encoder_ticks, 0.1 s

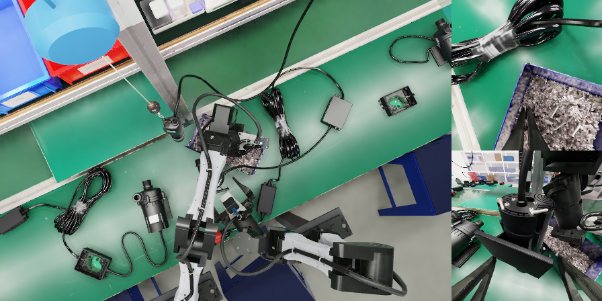R joints 59 83 18 39 47 18, 268 -21 113, 94 16 -29, 17 -98 2, 90. L joints -37 144 122 -54 31 82, 380 -160 30, -13 -52 -84, -86 49 -17, 2. Camera 286 -40 1087, 9 -4 -100, -43 -90 0
2721,2987,2250,2495,2584,2251,90,1627,3692,3437,1432,2396,2980,2

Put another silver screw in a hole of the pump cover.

2736,2973,2248,2482,2596,2259,92,1628,3690,3456,1405,2385,2984,0
